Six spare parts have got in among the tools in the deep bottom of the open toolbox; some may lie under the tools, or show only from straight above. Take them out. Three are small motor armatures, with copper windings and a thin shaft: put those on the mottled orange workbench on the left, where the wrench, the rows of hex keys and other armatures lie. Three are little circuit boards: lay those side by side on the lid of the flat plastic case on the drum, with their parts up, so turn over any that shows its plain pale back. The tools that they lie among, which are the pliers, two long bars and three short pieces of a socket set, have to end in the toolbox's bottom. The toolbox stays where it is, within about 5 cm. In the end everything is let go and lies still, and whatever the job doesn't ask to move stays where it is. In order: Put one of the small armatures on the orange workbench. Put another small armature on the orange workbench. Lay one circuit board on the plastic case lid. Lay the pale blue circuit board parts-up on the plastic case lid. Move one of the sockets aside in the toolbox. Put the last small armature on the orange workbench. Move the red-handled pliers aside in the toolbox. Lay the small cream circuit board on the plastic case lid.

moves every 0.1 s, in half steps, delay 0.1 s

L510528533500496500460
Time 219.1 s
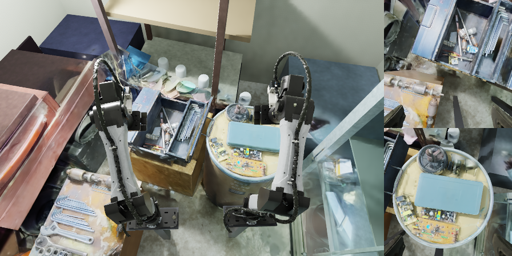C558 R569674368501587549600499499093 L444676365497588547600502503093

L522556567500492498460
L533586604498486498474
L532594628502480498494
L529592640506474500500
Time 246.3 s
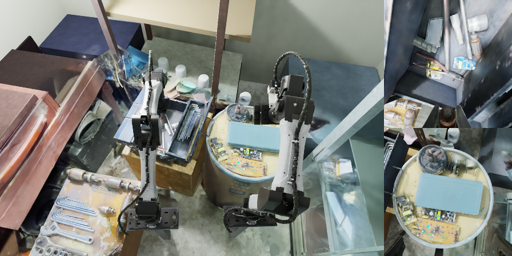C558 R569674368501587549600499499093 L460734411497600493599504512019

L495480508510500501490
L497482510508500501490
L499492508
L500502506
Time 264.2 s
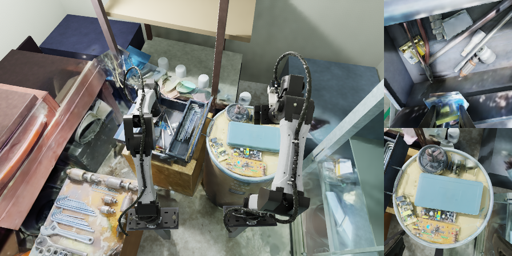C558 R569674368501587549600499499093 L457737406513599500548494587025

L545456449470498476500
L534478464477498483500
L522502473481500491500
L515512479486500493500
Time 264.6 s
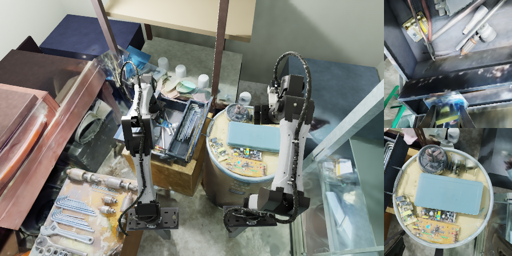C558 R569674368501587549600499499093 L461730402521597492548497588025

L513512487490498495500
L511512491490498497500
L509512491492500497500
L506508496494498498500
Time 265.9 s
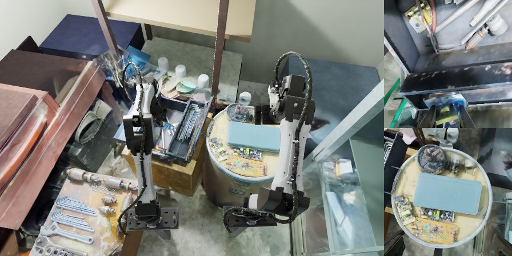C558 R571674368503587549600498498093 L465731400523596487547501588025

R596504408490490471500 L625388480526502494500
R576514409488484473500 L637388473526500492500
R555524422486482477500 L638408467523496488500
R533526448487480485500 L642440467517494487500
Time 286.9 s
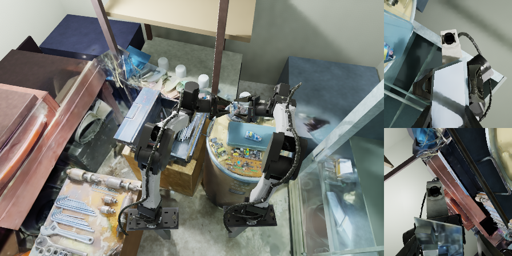C558 R544697397416537540504577437061 L541693395600509499508415552035

R509496515507504492500
R509496513509504491500
R509496513509504491500
R509496513509504491500
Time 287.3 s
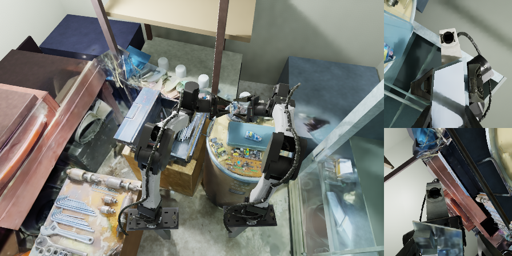C558 R544697398417537541504578437061 L541693395600509500508415552035

R507498510506502494500
R504500506
R502500504
hold
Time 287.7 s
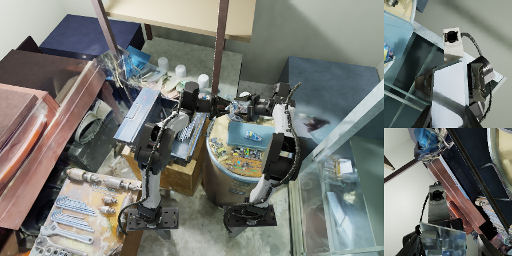C558 R545697399418539542505579439061 L541693395600509500508415552035

hold
hold
hold
hold
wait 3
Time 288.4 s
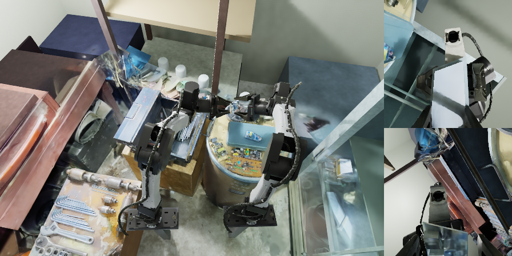C558 R545696399418539543506579439061 L541693395600509500508415552035

hold
R500502498500500500495
R500502498500500500495
R500502498500500500490
R500502500500500500490
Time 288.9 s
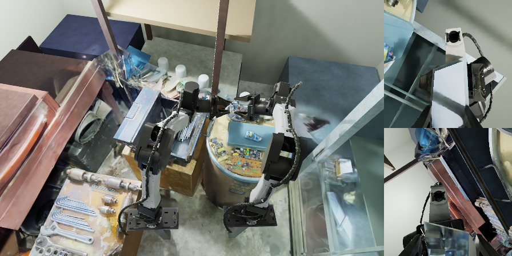C558 R545696399418539543506579439054 L541693395600509500508415552035

R500502500500500500490
R500502500500500500490
R500502500500500500490
R500502500500500500490
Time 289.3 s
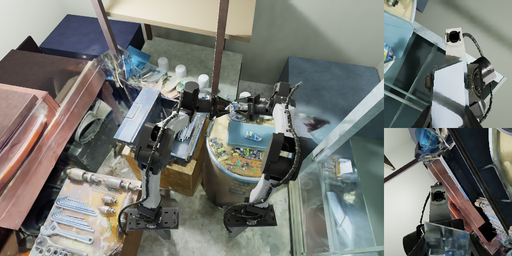C558 R545696399418539543506579440039 L541693395600510500508415552035

R500502500500500500490
R500502500500500500490
R500502498500500500490
R500502498500500500495
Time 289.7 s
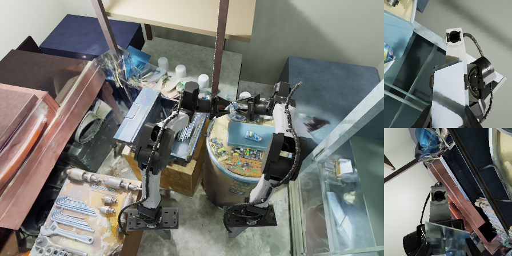C558 R545696399418539543506579440032 L541693395600510500508415552035

R500502498500500500495
R500502498500500500495
R500502498500500500505
hold
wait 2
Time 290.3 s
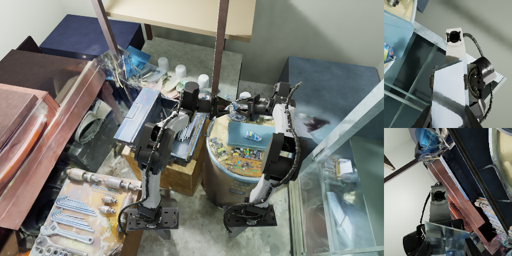C558 R545696399418539543506579440032 L541693395600510500508415552035

hold
hold
L500496500
L500496500
hold
hold
L500496500
L500496500
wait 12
L492496503502500500520
L486496501502500500520
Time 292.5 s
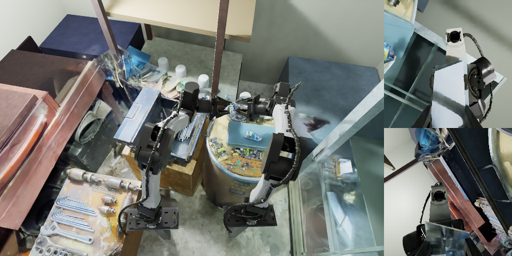C558 R545697399418539543506580440032 L541693395600510500508415552041

L472494502502500500513
L462494498
R508502501502500494500 L436492506502498504500
R516506501503500486500 L416494509505496508500
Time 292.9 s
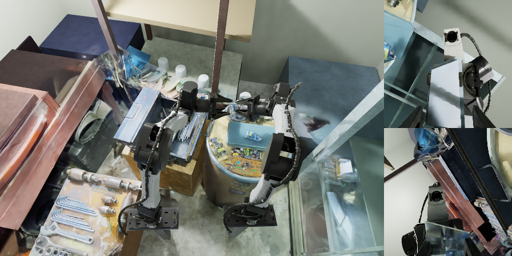C558 R545697399419539543507579439032 L537692396600509501508414551054

R532514500504498470500 L401506544514478525500
R544518501507496457500 L395512579523462543500
R568526500508492439500 L386528601530456566500
R586546493505490428500 L376550604532456586500
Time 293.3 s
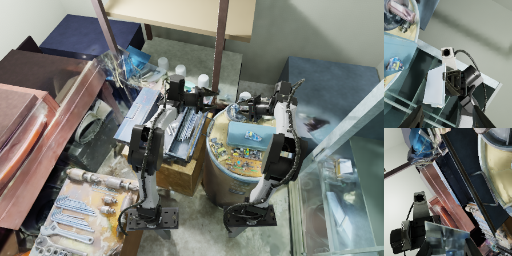C558 R548698398424549543519579442032 L524689406597519515510411545054

R595560484497480418500 L361592589523468605500
R601572478491474414500 L350640574509476616500
R604574469485464415500 L339684546492492625500
R606574459479460415500 L331696519480506628500
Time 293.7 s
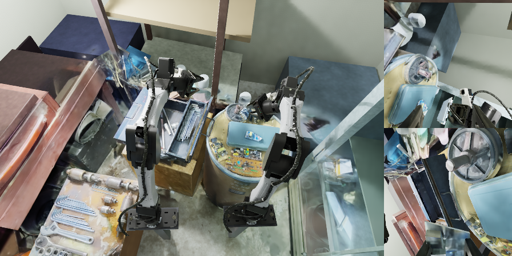C558 R562703396448576538557564449032 L503691425572554543546416529054

R607568455475452419500 L327686495472522626500
R607564451469448422500 L326674475466534622500
R607560449463444428500 L356684469464534596500
R607558445460440432500 L384698467463530573500
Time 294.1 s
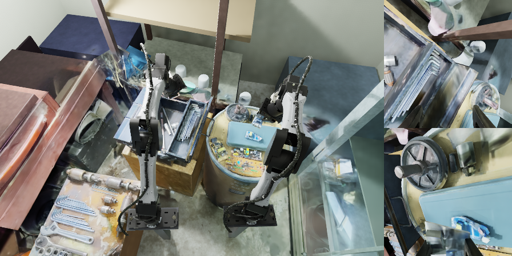C558 R575710391471593523584536460032 L484709431539584539581449528054

R591570450463448446500 L422712471463522544500
R575584457467458456500 L451714483467518524500
R552584471474472472500 L470706494469516512500
R535580486483484483500 L480692501470514506500
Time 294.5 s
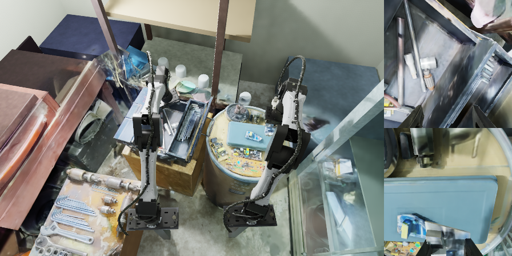C558 R586720383494600502598506481032 L474741430523595521593472525054

R526566502491492489500 L484656501474510504500
R518558505495498492500 L486620495478508503500
R514544507496500496500 L487588485478504503500
R512534505 L489574481478504501500
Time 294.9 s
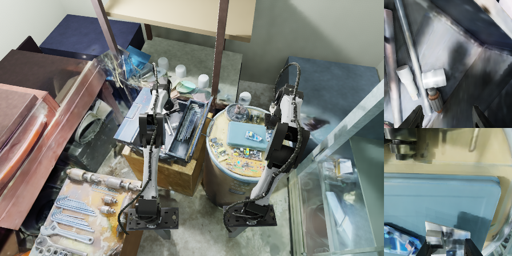C558 R588727383498600501599502485032 L474760434523596515594474524054

R510524505 L486560471478502501500
R510524501494504498500 L485554459476502502500
R508524499494504498500 L487544453476502502500
R508524499492504499500 L487540459478502501500
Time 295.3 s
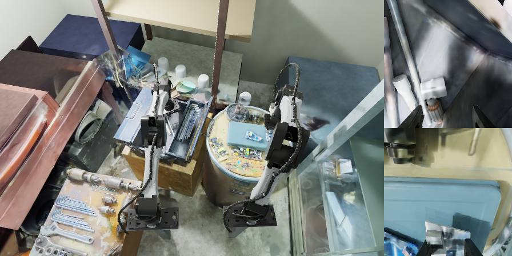C558 R588727384499600501599502486032 L474763436523596514594474524054

R508520497494504500500 L485540461480502501500
R506512498 L487540461480502501500
R504502500 L488536463482502501500
L492530470486502501500
